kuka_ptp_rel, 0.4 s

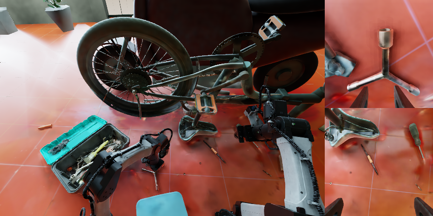R joints -12 77 98 -84 -6 -12, 277 -355 317, 47 0 -88, 2 -100 1, 94. L joints -42 109 77 -60 2 2, 250 80 58, -5 -1 -100, -69 -72 4, 35. Camera -79 33 887, 69 -1 -72, -4 -100 -2

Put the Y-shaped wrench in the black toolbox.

L: PTP_REL {A1 -1.20, A2 1.76, A3 0.77, A4 0.59, A5 0.30, A6 -1.14}
L: GRIP(33.8)
